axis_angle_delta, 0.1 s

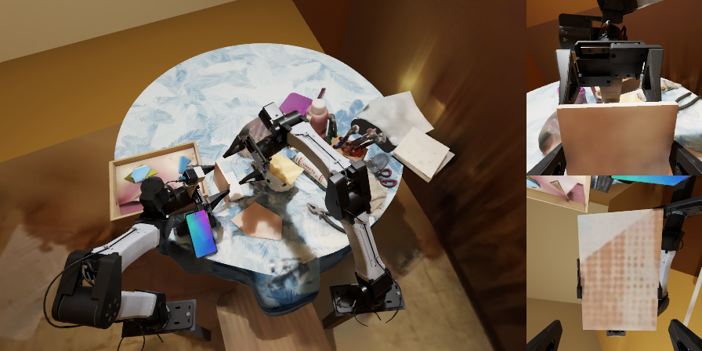R 347 51 238, -37 89 -26, -88 -43 -19, 94. L 321 100 221, 43 -90 -4, -89 -41 -18, 86. Camera -139 -7 942, 54 -3 -84, -9 -100 -2

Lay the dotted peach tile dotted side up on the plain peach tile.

right position: -1.1 0.6 1.4; rotation: 0.66 0.68 0.33 1.6; gripper: 9.5
left position: 0.1 0.0 0.4; rotation: 0.01 -1.00 0.07 0.8; gripper: 4.5
